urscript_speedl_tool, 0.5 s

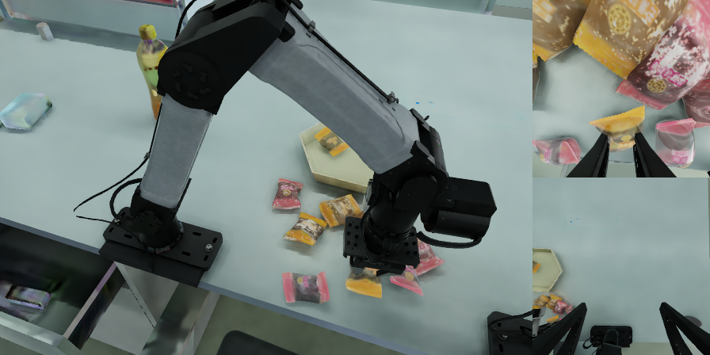R 533 244 401, 14 89 43, 95 0 -30, 95. L 158 533 292, -3 100 1, 98 3 -18, 29. Camera 551, -1 73 68, 100 1 0

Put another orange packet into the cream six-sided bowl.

speedl(in_tool([0.000, 0.000, 0.000, 0.00, 0.00, 0.00]), a=5) # right
rq_move(0) # right
speedl(in_tool([0.128, -0.015, -0.114, 0.00, 0.00, 0.22]), a=5) # left
rq_move(185) # left
